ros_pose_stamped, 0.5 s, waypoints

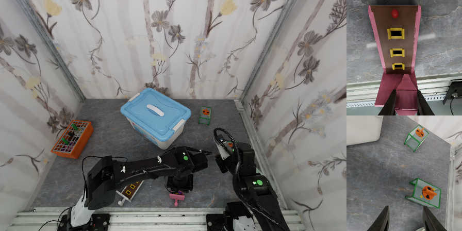R 251 -284 171, 76 6 -64, 34 -88 33, 45. L 116 -96 78, -19 -3 -98, -13 -99 6, 28. Camera -57 -60 803, 63 -1 -77, 0 -100 1
right_pose: {position: {x: 0.2507, y: -0.2845, z: 0.1712}, orientation: {x: 0.877, y: 0.232, z: 0.415, w: 0.077}}
right_gripper: {position: 0.0454}
left_pose: {position: {x: 0.1157, y: -0.0956, z: 0.0783}, orientation: {x: 0.993, y: -0.068, z: -0.095, w: 0.022}}
left_gripper: {position: 0.0279}

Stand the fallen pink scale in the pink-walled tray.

right_pose: {position: {x: 0.2506, y: -0.2842, z: 0.1712}, orientation: {x: 0.877, y: 0.230, z: 0.416, w: 0.076}}
right_gripper: {position: 0.0452}
left_pose: {position: {x: 0.1192, y: -0.0903, z: 0.0651}, orientation: {x: 0.995, y: -0.063, z: -0.083, w: -0.001}}
left_gripper: {position: 0.0258}
